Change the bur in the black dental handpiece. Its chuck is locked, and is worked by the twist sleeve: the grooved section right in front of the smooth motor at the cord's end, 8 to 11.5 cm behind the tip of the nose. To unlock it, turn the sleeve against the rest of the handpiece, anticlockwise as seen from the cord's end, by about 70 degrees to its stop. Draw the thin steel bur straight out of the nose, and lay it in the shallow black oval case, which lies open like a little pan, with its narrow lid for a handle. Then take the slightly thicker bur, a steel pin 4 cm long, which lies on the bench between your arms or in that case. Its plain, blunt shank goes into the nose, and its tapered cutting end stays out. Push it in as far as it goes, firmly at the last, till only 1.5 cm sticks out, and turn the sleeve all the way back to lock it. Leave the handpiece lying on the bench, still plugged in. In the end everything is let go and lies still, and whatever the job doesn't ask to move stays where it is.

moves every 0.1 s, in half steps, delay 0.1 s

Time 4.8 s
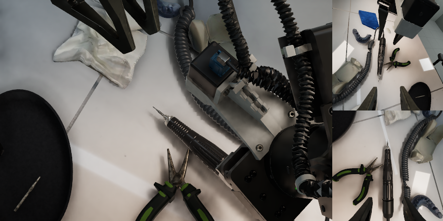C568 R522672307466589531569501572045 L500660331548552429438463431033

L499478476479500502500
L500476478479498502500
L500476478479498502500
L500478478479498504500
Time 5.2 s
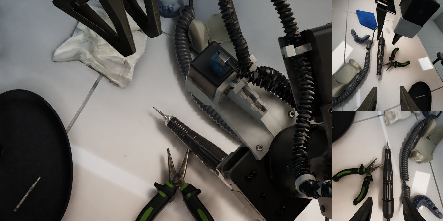C568 R522672307466589531569501572045 L500659330548551428438462431033

L499480480481498503500
L498486483485500506500
L496490488489500506500
L496496493493500504500
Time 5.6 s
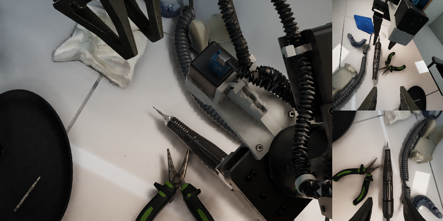C568 R522672307466589531569501572045 L500657328548546425438457434033

L496498497
hold
hold
hold
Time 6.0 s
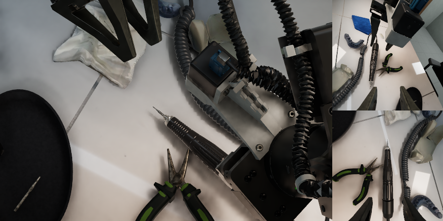C568 R522672307466589531569501572045 L500657328548545424439455435033

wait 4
R500526500498500496500
R500544500495500496500
R500552500495498496500
R502554499495500496500
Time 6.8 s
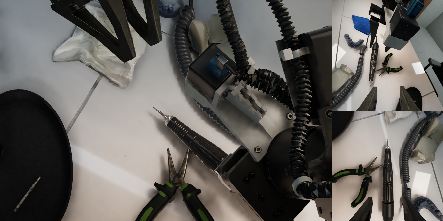C568 R522676307467590529569502572045 L500657328548545424439455435033

R501544502
R498536505
R498532505500498496500
R500528504
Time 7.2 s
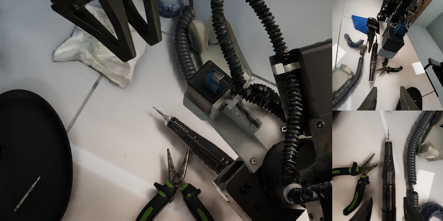C568 R522682307467590528569502573045 L500657328548545424439455435033

R502522504
R503522501
R502526499
R504530498
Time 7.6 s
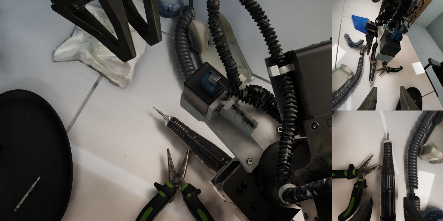C568 R521684308467590529569502573045 L500657328548545424439455435033

R504528498
R504520498
R504512498
R504512498
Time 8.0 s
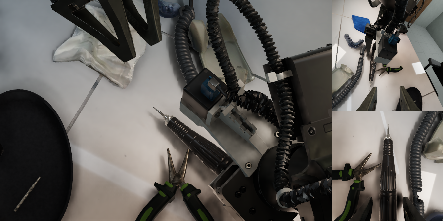C568 R521686307467590529569502573045 L500657328548545424439455435033

R504512498
R505512497
R504510495
R505508497
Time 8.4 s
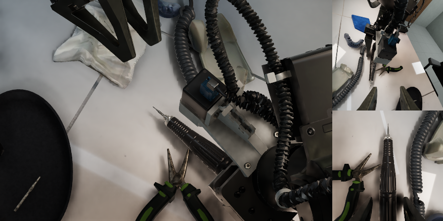C568 R521687307467590528568502573045 L500657328548545424439455435033

R504504498
hold
hold
R502502499500502500460
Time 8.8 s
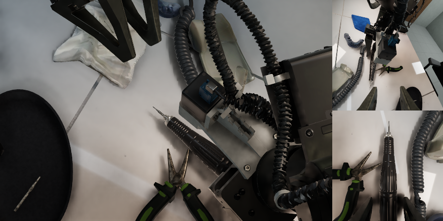C568 R521687307468590528568502573045 L500657328547545424439455435033

R502502499500502500460
R501502497500502500478
R501502497500502500479
R501502497500500500479
hold
R499470498
R499438498
R495408498504502498490
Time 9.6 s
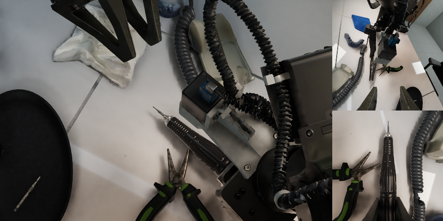C568 R522687307468591528568501573023 L500657328548545424439456435033

R488378502511502499490
R479358511519502502490
R476352515522504502490
R487388514515506503490
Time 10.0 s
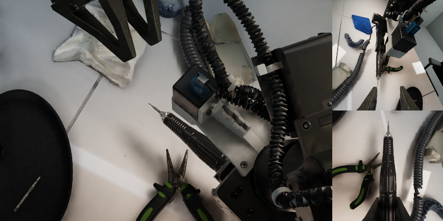C568 R520673306471591530566497575023 L500657328548545424439456435033

R494424510511506503490
R500450509506506503490
R500456509506506503490
R496454513510504506490
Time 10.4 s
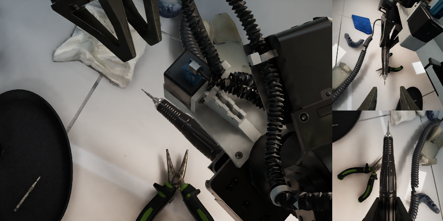C568 R520670305472591530567496574023 L500657328548545424439456435033

R495452516510504506490
R493452517510504506490
R493460517510502506490
R496478509506502503490
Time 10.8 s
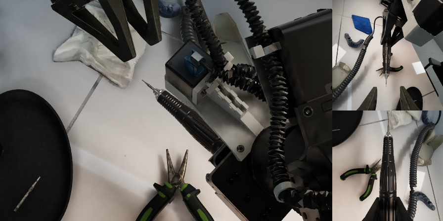C568 R519664307471589534568494573023 L500657328548545424439456435033

hold
R500504500
R500504500
R500504500
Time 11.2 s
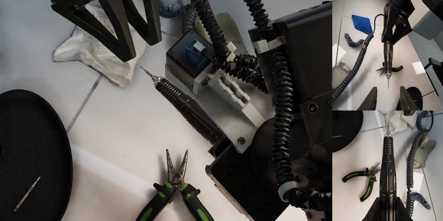C568 R519663307471589535569494573023 L500657328548545424439456435033

R500504500
R500504500
R500504500
R500504500
hold
R500504500
R500504500
hold
hold
R500504500
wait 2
L510508484
L519514472
L524518463
L517510468
L517502476
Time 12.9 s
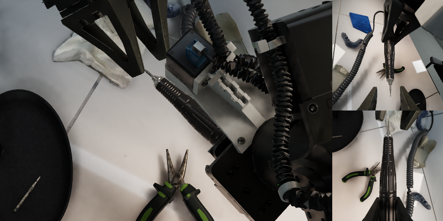C568 R519663307471589535569494573023 L502661324545546424437456436033

L517496480
L515496477496498497500
L516492474
L515488477497498495500
